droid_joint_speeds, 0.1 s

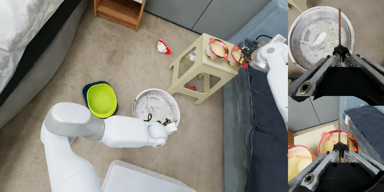R joints 30 83 -63 25 121 -33 44, 898 -213 534, 71 -23 -67, -31 -95 0, 6. L joints 4 -49 70 -103 -74 34 -26, 443 25 183, 38 -35 -86, -77 -63 -9, 6. Camera 194 302 1025, 43 -11 -90, 29 -92 26

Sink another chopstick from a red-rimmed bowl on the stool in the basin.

[0.00, 0.00, 0.00, 0.00, 0.00, 0.00, 0.00, 0.98, 0.13, -0.10, -0.48, 0.49, -0.79, -0.12, -0.46, 0.98]
